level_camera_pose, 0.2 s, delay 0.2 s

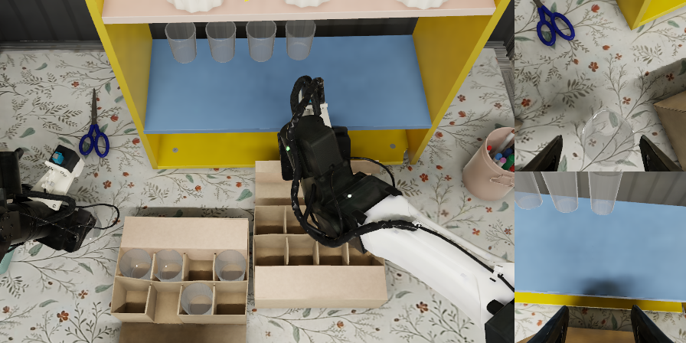R 84 698 429, -3 53 85, 100 -5 7, 57. L -315 788 325, 18 87 46, 91 2 -40, 72. Camera 869, 0 89 46, 100 0 0
R521674357497553585600495507057 L421697331518587546591502460072

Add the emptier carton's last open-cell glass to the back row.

R535678334488573568583469547057 L423699336535547581590506457073
